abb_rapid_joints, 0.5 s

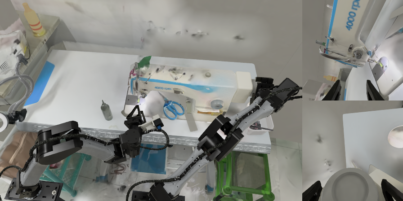R joints -48 139 131 -40 -39 57, 482 -634 139, 82 3 -57, -57 0 -82, 93. L joints -66 127 66 60 -66 67, 338 -137 108, 100 0 -1, -1 -36 -93, 42. Camera -164 -241 931, 56 6 -83, 10 -99 0
T_ROB_R: MoveAbsJ [-48.4,138.8,131.3,-40.0,-39.3,56.8], vmax, fine, tool0;
T_ROB_R: g_MoveTo 92.8;
T_ROB_L: MoveAbsJ [-66.2,126.9,65.7,59.7,-66.2,67.4], vmax, fine, tool0;
T_ROB_L: g_MoveTo 41.7;

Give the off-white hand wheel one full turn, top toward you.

T_ROB_R: MoveAbsJ [-48.1,138.0,130.1,-39.9,-39.2,57.3], vmax, fine, tool0;
T_ROB_R: g_MoveTo 70.6;
T_ROB_L: g_MoveTo 42.0;
